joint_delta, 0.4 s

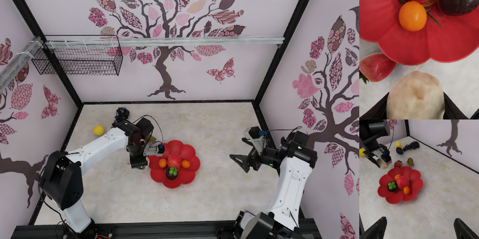R joints -35 64 65 -79 -63 -76, 236 -286 274, 58 68 -44, 75 -66 -2, 92. L joints -35 102 82 -67 2 45, 276 109 106, 2 -5 -100, -98 -18 -1, 59. Camera -126 -54 888, 64 -1 -77, -2 -100 0

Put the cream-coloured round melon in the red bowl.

R500500500500500500501 L467646708503520061496
